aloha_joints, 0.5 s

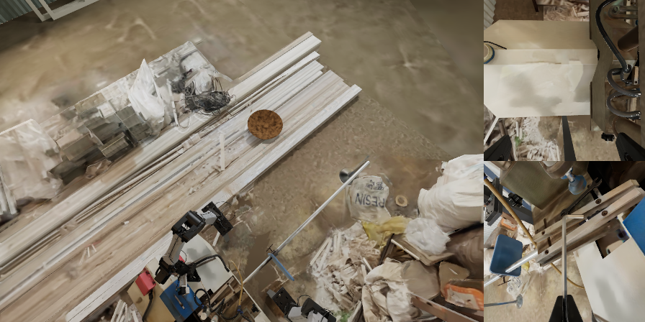R joints 12 110 65 -51 -54 -49, 274 -113 125, -22 78 -59, 77 -23 -60, 4. L joints 13 76 97 -85 7 10, 268 350 366, 46 -2 -89, 1 -100 3, 95. Camera 77 8 1524, -27 -32 -91, -76 65 0
[0.231, 1.321, 1.690, -1.476, 0.131, 0.182, 1.00, 0.208, 1.918, 1.132, -0.882, -0.937, -0.860, 0.05]

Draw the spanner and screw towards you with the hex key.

[0.231, 1.321, 1.690, -1.476, 0.131, 0.182, 1.00, 0.337, 1.746, 0.882, -0.452, -1.020, -0.126, 0.00]
